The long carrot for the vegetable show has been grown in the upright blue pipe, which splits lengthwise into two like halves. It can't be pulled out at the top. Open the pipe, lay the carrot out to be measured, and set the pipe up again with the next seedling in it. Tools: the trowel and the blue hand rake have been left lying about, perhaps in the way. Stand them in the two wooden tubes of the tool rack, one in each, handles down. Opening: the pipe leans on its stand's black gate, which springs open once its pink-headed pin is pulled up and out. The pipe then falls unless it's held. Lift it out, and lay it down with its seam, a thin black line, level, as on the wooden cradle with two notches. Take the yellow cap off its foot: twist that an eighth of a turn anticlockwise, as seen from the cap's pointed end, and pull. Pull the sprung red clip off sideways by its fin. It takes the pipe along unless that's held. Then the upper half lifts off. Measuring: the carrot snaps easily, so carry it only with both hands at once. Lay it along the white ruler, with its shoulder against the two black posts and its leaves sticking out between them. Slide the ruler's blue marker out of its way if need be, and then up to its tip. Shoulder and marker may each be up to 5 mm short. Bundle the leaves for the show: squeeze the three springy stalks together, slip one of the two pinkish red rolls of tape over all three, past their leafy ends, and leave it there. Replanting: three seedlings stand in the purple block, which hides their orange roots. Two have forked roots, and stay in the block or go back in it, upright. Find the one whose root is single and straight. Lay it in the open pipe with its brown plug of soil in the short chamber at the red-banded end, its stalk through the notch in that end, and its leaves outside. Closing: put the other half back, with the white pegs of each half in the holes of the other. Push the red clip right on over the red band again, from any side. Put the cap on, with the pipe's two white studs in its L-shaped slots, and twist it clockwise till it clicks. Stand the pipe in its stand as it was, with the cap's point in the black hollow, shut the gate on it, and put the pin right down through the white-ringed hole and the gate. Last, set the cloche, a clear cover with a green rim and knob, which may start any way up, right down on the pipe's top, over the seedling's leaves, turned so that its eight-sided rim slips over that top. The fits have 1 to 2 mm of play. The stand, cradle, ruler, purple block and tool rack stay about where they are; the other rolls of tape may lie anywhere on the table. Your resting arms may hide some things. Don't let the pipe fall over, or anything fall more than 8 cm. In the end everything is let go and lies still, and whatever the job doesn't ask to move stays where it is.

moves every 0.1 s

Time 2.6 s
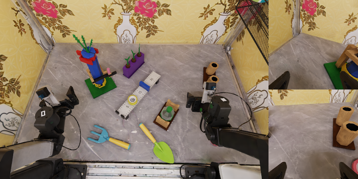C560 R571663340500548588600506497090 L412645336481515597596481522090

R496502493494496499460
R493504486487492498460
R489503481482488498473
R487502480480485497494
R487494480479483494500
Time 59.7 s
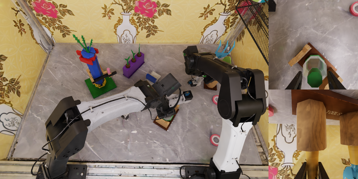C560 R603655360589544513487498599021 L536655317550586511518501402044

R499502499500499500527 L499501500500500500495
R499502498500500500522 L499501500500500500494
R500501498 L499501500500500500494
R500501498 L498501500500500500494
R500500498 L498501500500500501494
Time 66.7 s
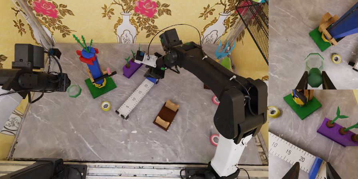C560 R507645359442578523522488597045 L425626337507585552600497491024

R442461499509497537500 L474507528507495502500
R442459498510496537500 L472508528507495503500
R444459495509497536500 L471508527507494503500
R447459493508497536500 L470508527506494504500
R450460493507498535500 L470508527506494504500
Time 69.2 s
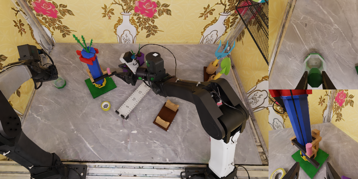C560 R474639358408523531532502595045 L389657366487586548597501525024

R498498495 L499502500501500500500
R498498495
R498498495
R498498496
R498499495
R498499495
R498499496
R498498496
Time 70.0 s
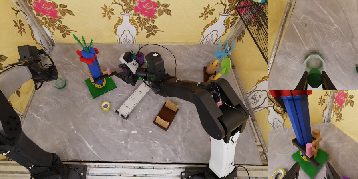C560 R474639358408523531532502595045 L389657366487586549597500525024

R498499496
R498498496
R498499496
R498499496
R498499496
R498498496
R498498496
R498499496
R498499496
R498499496
R498499496
R499499497
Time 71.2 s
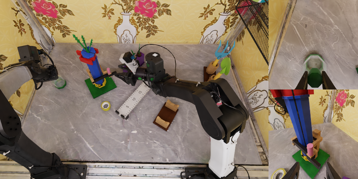C560 R474639357407523530531502595045 L389657366487586550597500525024

R499498497
R500498498
R500498499
R500497499
R500497499
R500497499
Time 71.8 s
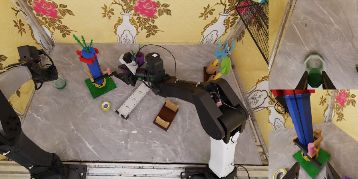C560 R474640357407523530531503595045 L389657366487586549597500525024

R500497499
R500497499
R500497499
R500497499 L500500501501500500522
R500497500 L500500501501500500522
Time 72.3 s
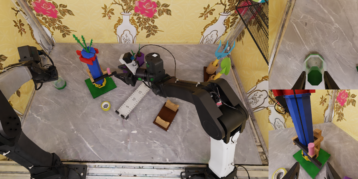C560 R474640357407523530531503595045 L389658365487587548597500525038

R500497500 L502495503503501499514
R500497500 L503488508506501499500
R500497500 L506469507512502498500
R500497500 L510453506518503498500
R500497500 L511453509520502495500
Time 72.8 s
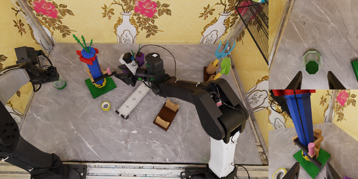C560 R474640357407523529531503595045 L391652362490584553597497524045

R500497500 L511459514520501493500
R500497500 L511472517517500490500
R500497500 L512481515514500489500
R500497500 L515479516516500485500
R500497500 L517472518520499482500
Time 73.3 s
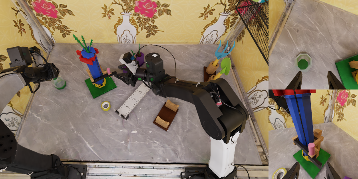C560 R474640357407523529531503595045 L396646363500577564595481523045

R500497500 L520468519522499479500
R500497500 L522466520523500477500
R500497500 L523464520522501476500
R500498500 L523463519522502475500
L524460517521504474500
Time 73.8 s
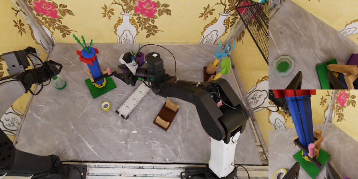C560 R474639357407522530531502595045 L403640365518562576585451520045

L525459514520505474500
L526457512520507474500
L527455510519508475500
L528455507518510475500
L528454504517512475500
